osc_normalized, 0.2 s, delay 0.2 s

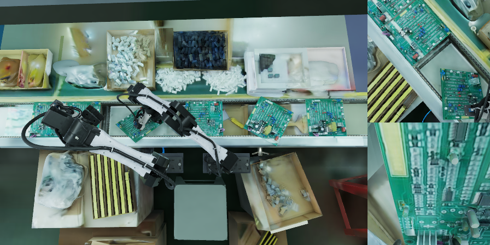R 229 193 83, -36 -16 -92, 60 72 -36, 39. L 145 402 442, 32 39 -86, 76 -65 -2, 92. Camera -11 -2 1234, 19 5 -98, 0 -100 -5

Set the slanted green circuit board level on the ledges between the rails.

[0.000, 0.000, 0.000, 0.000, 0.000, 0.000, 0.28, 0.000, 0.000, 0.000, 0.000, 0.000, 0.000, -1.00]
